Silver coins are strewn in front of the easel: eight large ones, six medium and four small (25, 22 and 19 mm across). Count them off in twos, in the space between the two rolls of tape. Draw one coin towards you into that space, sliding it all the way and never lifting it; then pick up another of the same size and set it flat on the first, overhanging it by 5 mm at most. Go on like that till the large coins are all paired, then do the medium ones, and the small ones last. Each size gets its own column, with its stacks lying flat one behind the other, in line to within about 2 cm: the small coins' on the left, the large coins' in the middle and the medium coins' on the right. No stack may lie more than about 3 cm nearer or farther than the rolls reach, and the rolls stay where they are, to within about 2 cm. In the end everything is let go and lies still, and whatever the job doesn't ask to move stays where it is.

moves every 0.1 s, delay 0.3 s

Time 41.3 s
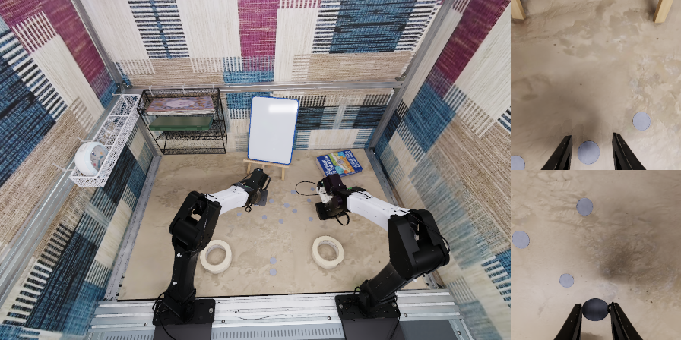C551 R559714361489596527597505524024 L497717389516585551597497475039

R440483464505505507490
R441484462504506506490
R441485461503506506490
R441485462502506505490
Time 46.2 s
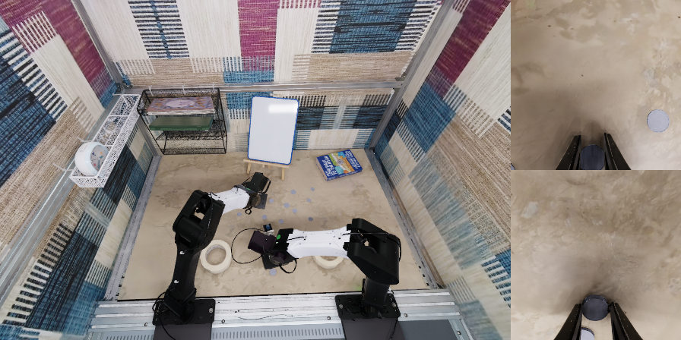C551 R511723322493598518596502527024 L496723388513587548597500475023

R500500500500499500514
R500500500500499500514
R500500500500500500511
hold
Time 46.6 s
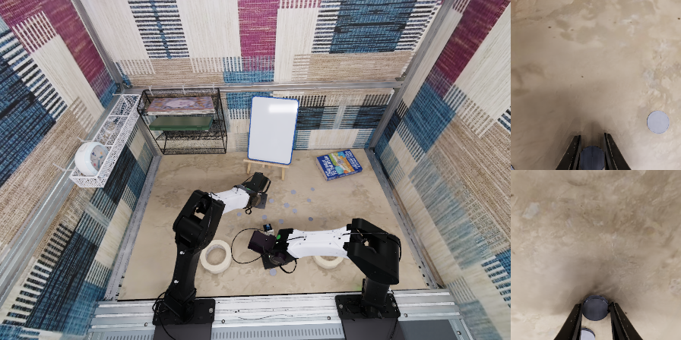C551 R511723322493598518596502527026 L496723389513586549597500475023

hold
L500501498
R497490502501500503500
R494479503502500507500
R493469506504500510500 L500501498
R492459509505499513500
R498464516506498511512
R505474521505496508512
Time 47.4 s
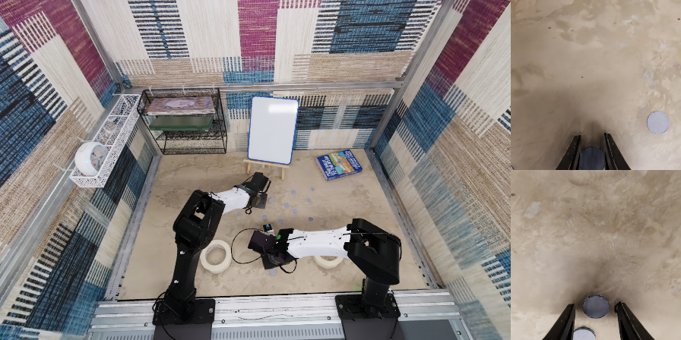C551 R510721322491598519596504528037 L496723389513586549597500475023

R519486537505491503507 L499498495
R528491549506487500500 L498495491500499499500
R534491565507481499500 L496496483500497499500
R534489572508476498500 L494496475500496500500
